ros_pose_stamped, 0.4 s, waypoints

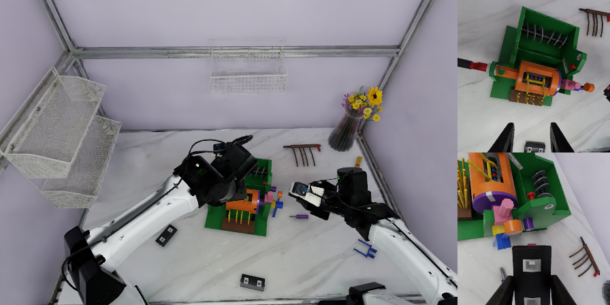R 302 -183 163, 60 50 -63, 80 -37 47, 35. L 274 44 248, 48 -18 -86, 3 -98 22, 38. Camera -116 60 878, 64 -2 -77, -2 -100 0
right_pose: {position: {x: 0.3022, y: -0.1826, z: 0.1634}, orientation: {x: -0.706, y: -0.561, z: -0.432, w: 0.010}}
right_gripper: {position: 0.0354}
left_pose: {position: {x: 0.2742, y: 0.0439, z: 0.2482}, orientation: {x: 0.963, y: 0.041, z: 0.247, w: 0.103}}
left_gripper: {position: 0.0378}

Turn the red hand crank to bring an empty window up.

right_pose: {position: {x: 0.3024, y: -0.1825, z: 0.1636}, orientation: {x: -0.706, y: -0.561, z: -0.432, w: 0.010}}
right_gripper: {position: 0.0000}
left_pose: {position: {x: 0.2750, y: 0.0840, z: 0.2375}, orientation: {x: 0.964, y: 0.185, z: 0.123, w: 0.149}}
left_gripper: {position: 0.0377}
